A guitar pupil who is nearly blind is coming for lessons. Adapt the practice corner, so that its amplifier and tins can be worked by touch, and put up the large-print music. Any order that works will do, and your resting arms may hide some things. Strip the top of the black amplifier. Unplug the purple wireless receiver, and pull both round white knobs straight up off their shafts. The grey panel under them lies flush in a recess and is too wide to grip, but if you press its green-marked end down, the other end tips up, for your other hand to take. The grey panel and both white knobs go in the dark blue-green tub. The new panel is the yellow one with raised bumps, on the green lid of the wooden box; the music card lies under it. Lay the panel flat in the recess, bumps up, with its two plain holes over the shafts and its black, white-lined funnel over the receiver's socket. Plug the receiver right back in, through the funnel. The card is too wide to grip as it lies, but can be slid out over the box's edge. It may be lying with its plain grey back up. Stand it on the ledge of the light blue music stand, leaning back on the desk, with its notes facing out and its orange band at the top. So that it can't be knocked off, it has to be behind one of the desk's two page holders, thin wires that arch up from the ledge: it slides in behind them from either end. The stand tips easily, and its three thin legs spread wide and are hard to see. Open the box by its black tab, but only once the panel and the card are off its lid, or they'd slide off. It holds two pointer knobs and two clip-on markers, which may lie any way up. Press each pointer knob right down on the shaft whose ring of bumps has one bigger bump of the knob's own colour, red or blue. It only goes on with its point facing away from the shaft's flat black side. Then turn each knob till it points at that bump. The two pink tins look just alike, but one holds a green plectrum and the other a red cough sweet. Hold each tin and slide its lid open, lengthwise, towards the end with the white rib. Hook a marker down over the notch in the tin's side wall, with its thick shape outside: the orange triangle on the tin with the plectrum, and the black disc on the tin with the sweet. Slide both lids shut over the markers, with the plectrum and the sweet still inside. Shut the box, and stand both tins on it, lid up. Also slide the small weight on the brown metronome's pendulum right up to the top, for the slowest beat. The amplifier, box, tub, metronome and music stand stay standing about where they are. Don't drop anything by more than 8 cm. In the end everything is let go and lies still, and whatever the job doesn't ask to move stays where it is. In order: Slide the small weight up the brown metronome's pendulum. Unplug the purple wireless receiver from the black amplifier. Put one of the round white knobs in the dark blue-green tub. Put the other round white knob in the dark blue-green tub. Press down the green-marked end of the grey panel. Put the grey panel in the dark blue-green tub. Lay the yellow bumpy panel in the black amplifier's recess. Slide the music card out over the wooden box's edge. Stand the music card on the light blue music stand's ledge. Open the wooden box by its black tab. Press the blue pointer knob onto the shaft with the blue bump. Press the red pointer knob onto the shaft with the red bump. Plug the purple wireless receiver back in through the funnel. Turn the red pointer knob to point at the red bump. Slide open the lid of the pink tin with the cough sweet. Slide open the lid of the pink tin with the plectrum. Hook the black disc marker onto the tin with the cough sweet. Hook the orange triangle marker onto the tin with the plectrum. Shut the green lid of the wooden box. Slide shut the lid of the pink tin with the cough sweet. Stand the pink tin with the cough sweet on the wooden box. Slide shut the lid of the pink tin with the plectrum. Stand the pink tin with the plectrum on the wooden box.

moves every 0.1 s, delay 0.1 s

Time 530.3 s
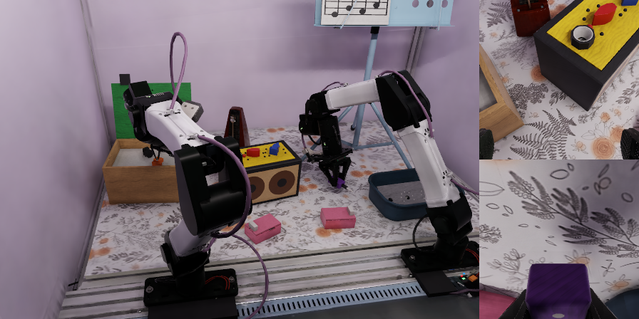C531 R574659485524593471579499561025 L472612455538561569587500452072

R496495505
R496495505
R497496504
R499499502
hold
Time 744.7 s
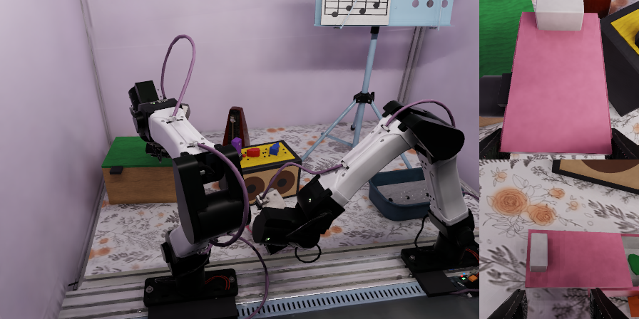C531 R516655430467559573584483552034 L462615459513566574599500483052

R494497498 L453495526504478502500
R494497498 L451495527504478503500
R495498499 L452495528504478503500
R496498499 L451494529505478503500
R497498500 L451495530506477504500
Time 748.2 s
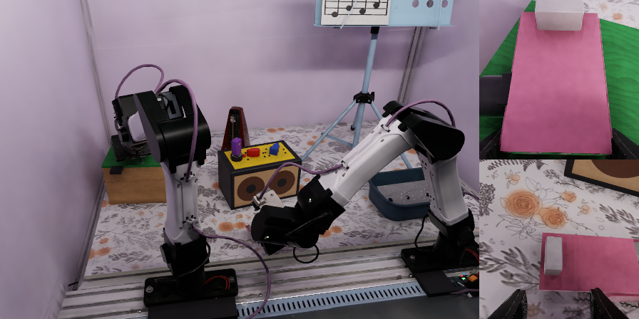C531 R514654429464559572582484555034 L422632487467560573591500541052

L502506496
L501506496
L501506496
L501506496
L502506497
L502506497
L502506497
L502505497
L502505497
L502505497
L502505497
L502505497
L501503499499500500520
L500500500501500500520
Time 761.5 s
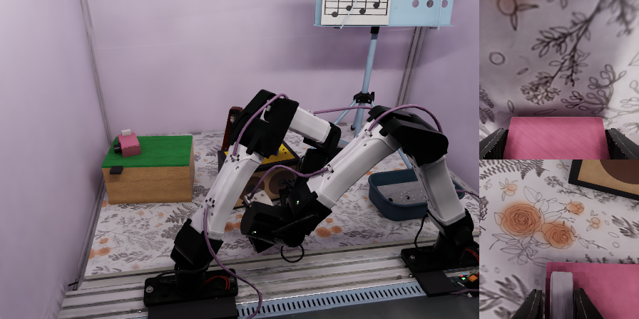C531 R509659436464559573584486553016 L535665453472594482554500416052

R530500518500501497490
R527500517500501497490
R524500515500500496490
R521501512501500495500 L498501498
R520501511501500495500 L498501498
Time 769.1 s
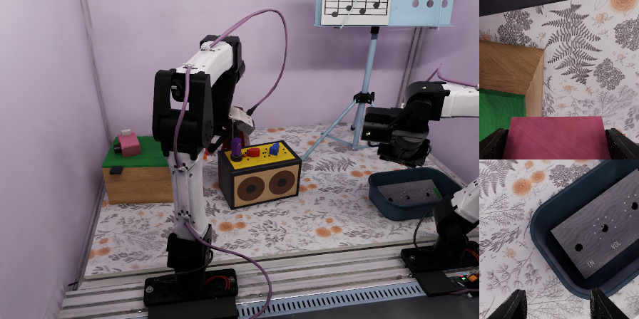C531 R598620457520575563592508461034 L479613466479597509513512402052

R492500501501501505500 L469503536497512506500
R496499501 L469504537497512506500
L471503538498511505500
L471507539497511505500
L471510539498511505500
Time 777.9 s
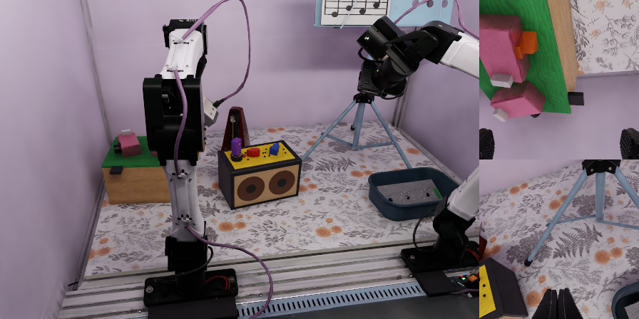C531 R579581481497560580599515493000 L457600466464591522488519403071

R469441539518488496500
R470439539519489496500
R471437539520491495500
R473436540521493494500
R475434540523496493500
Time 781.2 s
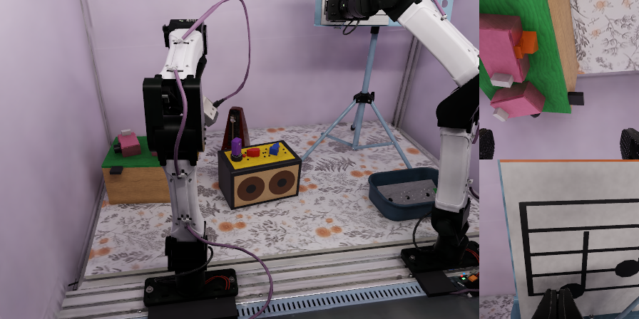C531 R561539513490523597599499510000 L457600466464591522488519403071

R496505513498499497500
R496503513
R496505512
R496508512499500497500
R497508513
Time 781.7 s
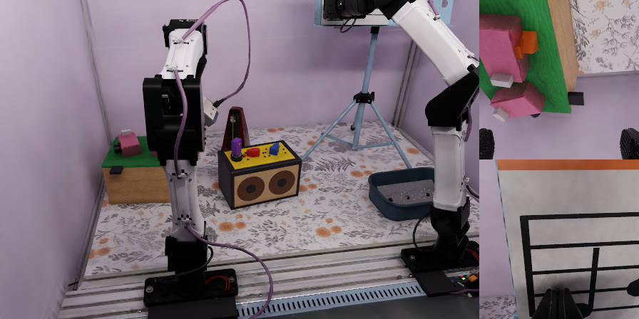C531 R560539517489523597599499511000 L457600466464591522488519403071

R497507513
R496506512
R494506510
R494504508
R496502507
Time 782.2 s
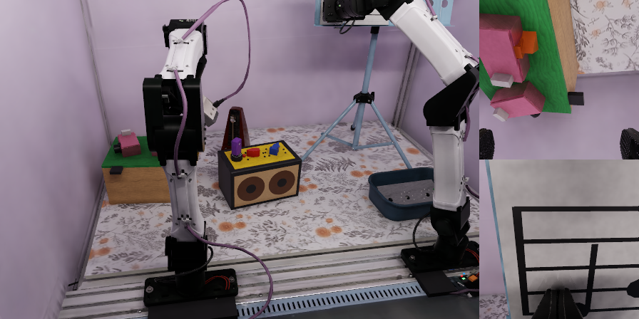C531 R560541519490525596599497511000 L457600466464591522488519403071

R497501506
R497501505
R498499504
R499498502
R500497500
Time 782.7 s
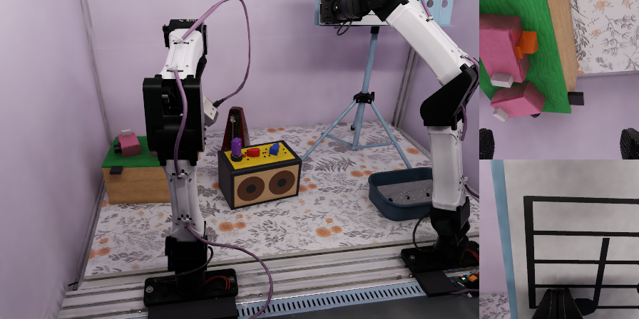C531 R559542520490525596599496511000 L457600466464591522488519403071

R501498499
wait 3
R503496485
R504493470
R507491457
R510488446
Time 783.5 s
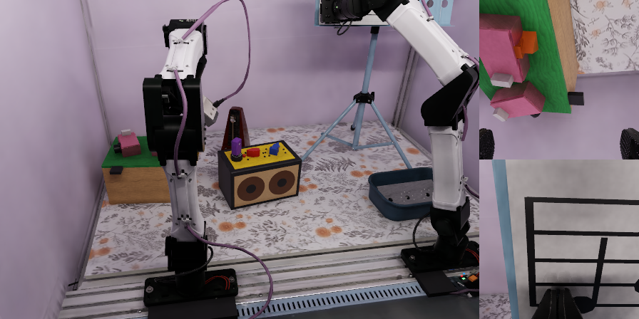C531 R559541518490525596599496512000 L457600466464591522488519403071

R517496445500501501540
R523507450499503501540
R522516462498504500540
R521517467499504502511
R519520470500503502506
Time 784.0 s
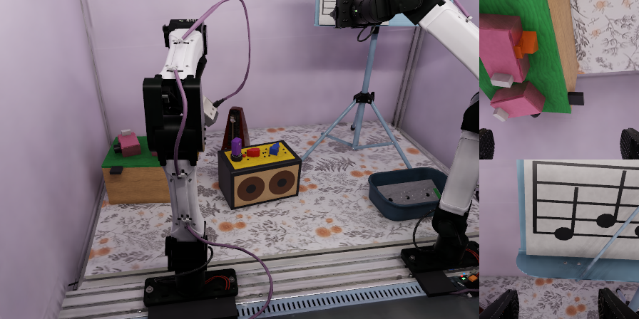C531 R565541499488524596599495514046 L457600466464591522488519403071

R518524471500503502500
R514515478501503503500
R512509482501503504500
R510510485501503503500
R508515485
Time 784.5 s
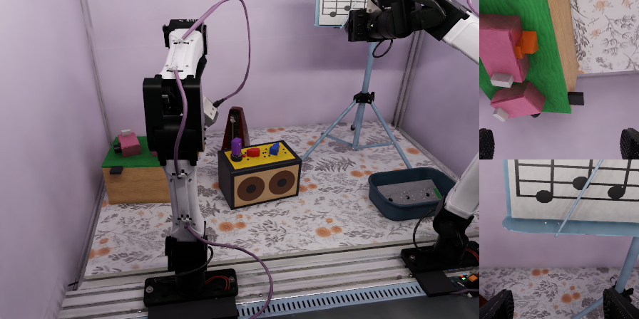C531 R571546490488524596599496513049 L457600466464591522488519403071

R507515486
R507511488
R506510490
R506510491
R505511491
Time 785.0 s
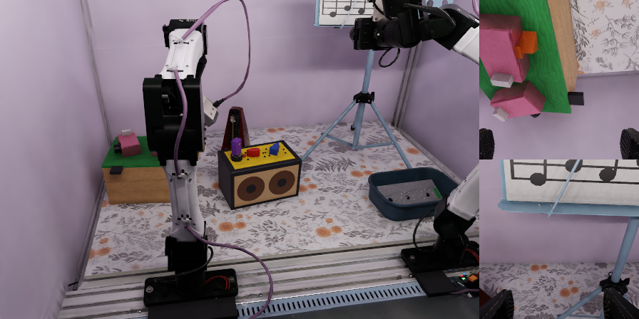C531 R573549486488524596599496513049 L457600466464591522488519403071

R505511491
R504511492
R503509494
R502508496
R501507497
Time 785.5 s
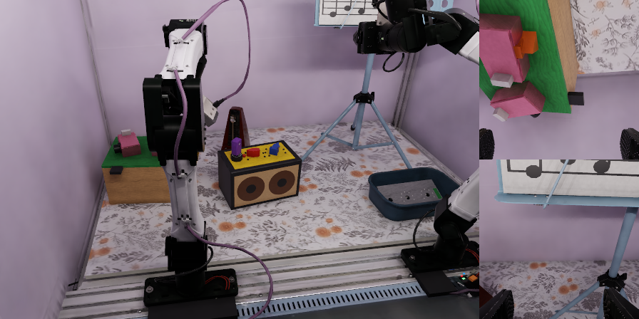C531 R575551484488523597599496513049 L457600466464591522488519403071

R500507498
R500507498
R500507498
R500506498
R500504498
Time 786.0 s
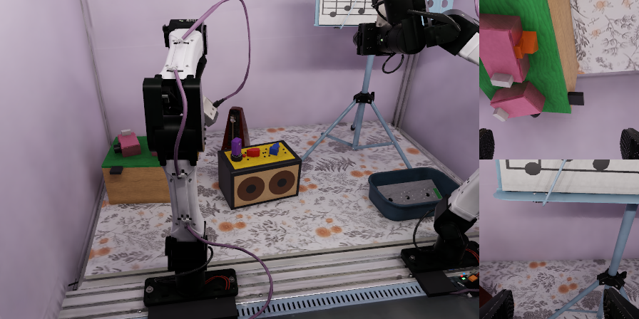C531 R575552483489524597599496512049 L457600466464591522488519403071

R501502499
R501502499
R501502500
hold
hold
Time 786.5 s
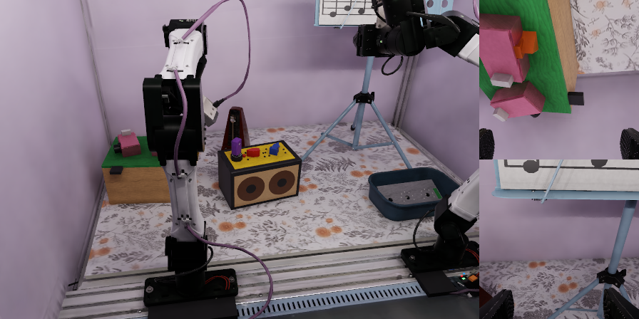C531 R575552483490523597599497511049 L457600466464591522488519403071

hold
hold
hold
hold
hold
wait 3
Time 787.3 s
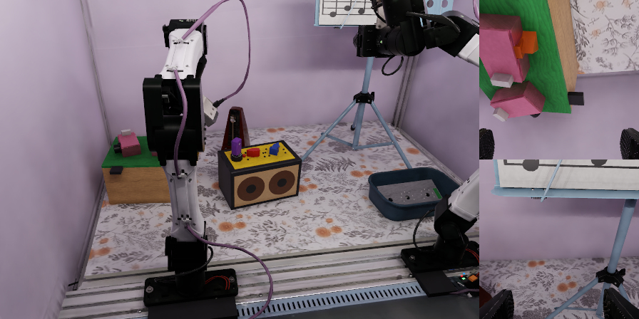C531 R575552483490524597599497511049 L457600466464591522488519403071

hold
hold
hold
hold
hold
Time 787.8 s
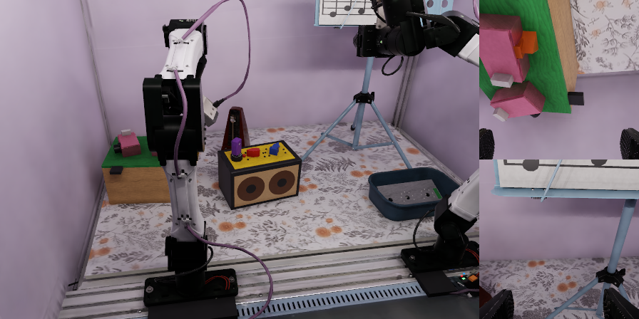C531 R575552483490524597599497511049 L457600466464591522488519403071

done
